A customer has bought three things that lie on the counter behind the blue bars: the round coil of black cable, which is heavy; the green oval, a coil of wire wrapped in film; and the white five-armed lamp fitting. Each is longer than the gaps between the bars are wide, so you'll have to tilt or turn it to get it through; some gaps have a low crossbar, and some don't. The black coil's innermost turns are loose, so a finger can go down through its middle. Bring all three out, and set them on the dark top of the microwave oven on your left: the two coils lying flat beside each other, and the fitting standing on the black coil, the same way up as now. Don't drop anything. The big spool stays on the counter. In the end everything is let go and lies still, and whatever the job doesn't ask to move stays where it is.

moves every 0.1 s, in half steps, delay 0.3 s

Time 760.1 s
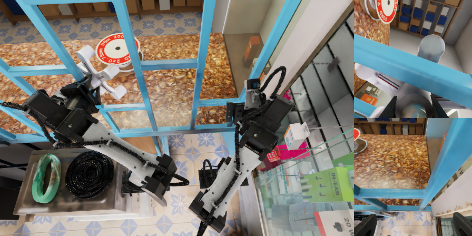C562 R556652342494555583600498509094 L433629350516522596475407526039

L574538454474510512490
L560536455466502517490
L546534457462496518490
L538534458460494518490
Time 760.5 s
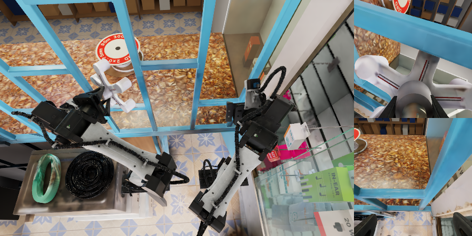C562 R556652342494555583600498509094 L441640344522535591481410539039

L526534458460490518490
L517534455460486516490
L503536451460482518490
L492536447461480520490
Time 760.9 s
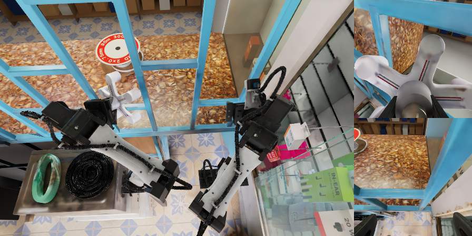C562 R556652342494555583600498509094 L445648338515558580489420559039

L477536443463478522490
L469538440463478522490
L460542437463480522490
L458548436463482522490
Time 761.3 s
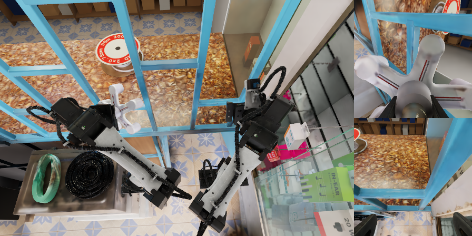C562 R556652342494555583600498509094 L442654333503574568491433574039

L470538448472488516490
L466538451474492516490
L458536452474494518490
L455536454474494518490
